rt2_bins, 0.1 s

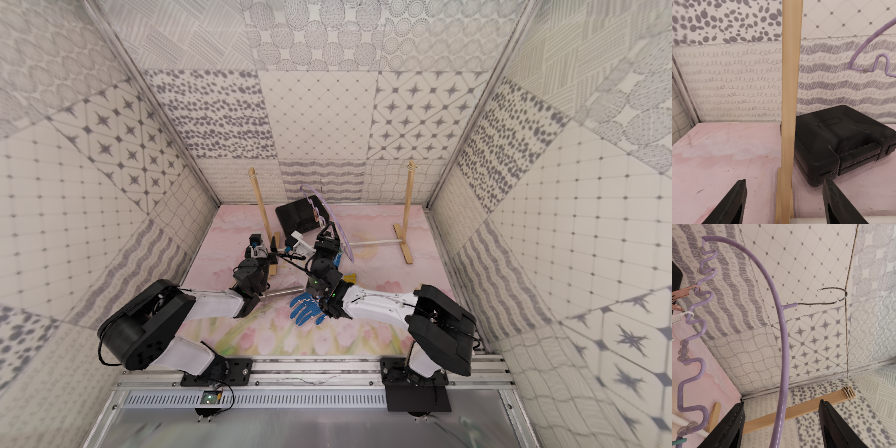R 335 -43 303, 98 -16 7, -11 -22 97, 51. L 386 200 176, 99 9 -4, 9 -99 -6, 53. Camera -45 -60 800, 63 -1 -77, 0 -100 0

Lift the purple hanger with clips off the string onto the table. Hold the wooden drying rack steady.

0 128 128 128 128 128 128 115 128 128 128 128 128 128 109
